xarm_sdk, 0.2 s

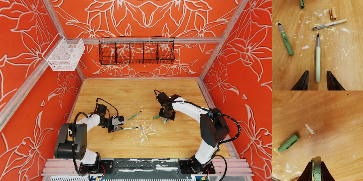R 290 -147 56, 7 -3 -100, -34 -94 1, 16. L 236 163 49, 8 -75 -66, -100 -9 -2, 33. Camera -131 54 877, 64 1 -77, 0 -100 -1
right.set_servo_cartesian([289.7, -146.6, 55.9, 179.5, -4.2, -19.8])
right.set_gripper_position(144)
left.set_servo_cartesian([236.2, 163.1, 48.9, -178.6, -48.9, -85.7])
left.set_gripper_position(300)

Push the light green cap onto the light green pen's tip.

right.set_gripper_position(0)
left.set_servo_cartesian([235.2, 163.2, 46.4, -179.8, -49.2, -84.2])
left.set_gripper_position(303)
